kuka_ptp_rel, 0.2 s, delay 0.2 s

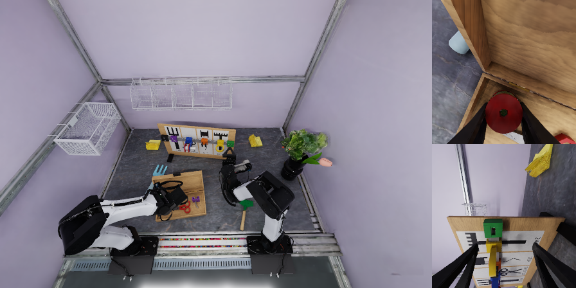R joints 38 104 35 64 44 91, 407 -141 153, 99 -13 -6, -6 -4 -100, 84. L joints -50 80 33 -37 -30 -79, 195 196 21, 44 25 -87, 49 -87 0, 47. Camera -120 -66 886, 63 0 -77, -1 -100 -1

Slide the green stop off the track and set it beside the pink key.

R: PTP_REL {A1 0.03, A2 -0.04, A3 0.05, A4 -0.40, A5 0.02, A6 0.06}
L: GRIP(40.3)
